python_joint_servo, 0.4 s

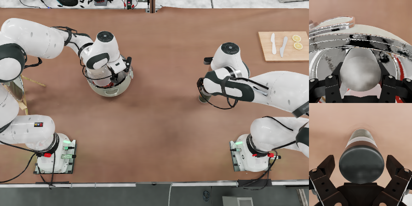R joints -1 -24 42 -160 24 139 15, 290 -301 137, 1 -1 -100, 9 -100 1, 88. L joints 3 15 -42 -136 18 146 48, 389 209 81, -1 1 -100, -98 18 1, 59. Camera -223 -5 1148, 39 0 -92, 0 -100 0
right.servo_j([-0.015, -0.422, 0.732, -2.784, 0.421, 2.425, 0.266])
right.gripper.move(0.088)
left.servo_j([0.050, 0.264, -0.728, -2.381, 0.313, 2.553, 0.829])
left.gripper.move(0.059)

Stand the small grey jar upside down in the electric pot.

left.servo_j([0.048, 0.269, -0.727, -2.368, 0.310, 2.552, 0.826])
left.gripper.move(0.020)
